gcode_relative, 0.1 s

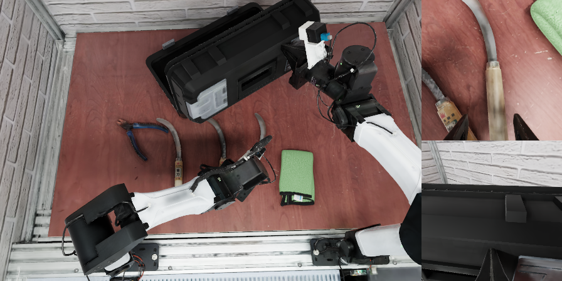R 460 -132 283, 77 61 -19, 62 -79 -2, 0. L 214 -25 47, 41 -27 -87, -65 -76 -7, 50. Camera 10 50 915, 33 1 -94, -3 -100 -2

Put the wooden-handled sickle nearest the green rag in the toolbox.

T2 G91 G1 X-0.5 Y0.1 Z-0.2 A-0.1 B0.1 C0.2 S50.3
